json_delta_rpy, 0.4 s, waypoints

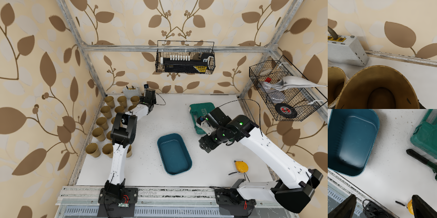R 205 -147 227, 23 17 -96, 61 -79 0, 82. L 623 195 102, 85 17 -50, 20 -98 0, 66. Camera -118 63 883, 63 1 -78, 1 -100 0

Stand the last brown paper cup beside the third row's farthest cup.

{"right": {"position": {"x": -0.2, "y": -0.2, "z": 0.2}, "grip": 0.88}, "left": {"position": {"x": 5.7, "y": -2.9, "z": -30.6}, "rotation": {"roll": 3.0, "pitch": -2.9, "yaw": -0.6}, "grip": 0.59}}
